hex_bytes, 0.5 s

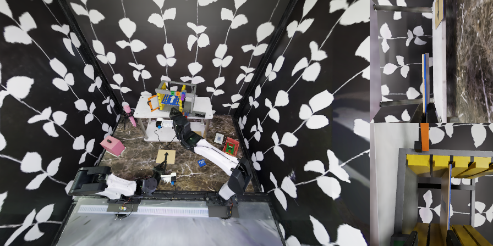R -57 516 515, -29 4 96, -3 -100 3, 32. L -113 777 306, 37 13 92, -1 99 -13, 3. Camera 908, 2 77 64, 100 -2 0

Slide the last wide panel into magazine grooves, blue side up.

7596336D180079E83AA688067DD7E081A8067D7FFF
